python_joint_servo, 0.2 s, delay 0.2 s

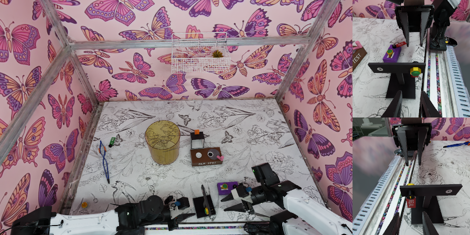R joints 17 54 15 -30 -70 -66, 85 -110 118, -17 93 -32, 99 17 -2, 29. L joints -73 48 6 19 5 3, 68 22 121, 18 -91 -38, -98 -19 -1, 26. Camera -117 66 887, 64 0 -77, -2 -100 -2
right.servo_j([0.301, 0.939, 0.269, -0.532, -1.216, -1.158])
right.gripper.move(0.029)
left.servo_j([-1.280, 0.834, 0.109, 0.334, 0.087, 0.054])
left.gripper.move(0.026)

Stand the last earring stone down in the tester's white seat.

right.servo_j([0.301, 0.939, 0.269, -0.531, -1.216, -1.158])
right.gripper.move(0.030)
left.servo_j([-1.164, 0.637, 0.226, -0.160, -0.057, 0.093])
left.gripper.move(0.022)
